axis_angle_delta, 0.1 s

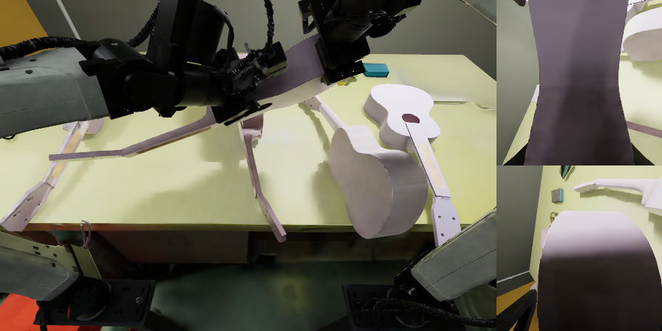R 355 -124 347, 66 11 -75, -67 -37 -64, 93. L 315 6 294, 71 -50 -49, -69 -37 -62, 65. Camera -90 -1 549, 64 1 -77, 2 -100 0

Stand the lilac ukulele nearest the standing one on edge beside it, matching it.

right position: -3.8 -2.5 0.3; rotation: -0.75 0.65 -0.13 8.8; gripper: 9.4
left position: -0.1 0.1 0.6; rotation: -0.61 -0.75 0.25 1.2; gripper: 2.3
